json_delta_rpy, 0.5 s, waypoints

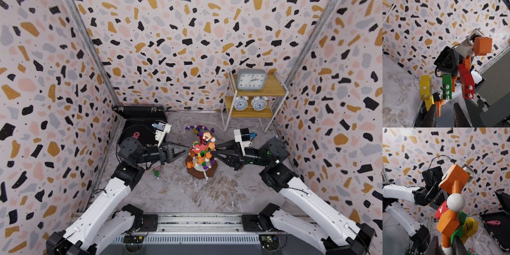R 161 -30 401, 10 99 10, 99 -9 -13, 15. L 176 70 381, 9 -99 10, -71 0 70, 20. Camera -129 62 879, 64 -2 -77, 0 -100 2

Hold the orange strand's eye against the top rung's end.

{"right": {"position": {"x": 0.1, "y": 0.0, "z": -0.4}, "rotation": {"roll": -0.1, "pitch": 0.1, "yaw": 0.0}, "grip": 0.00}, "left": {"position": {"x": 3.2, "y": -29.5, "z": 7.6}, "rotation": {"roll": 0.7, "pitch": -0.5, "yaw": 0.5}}}
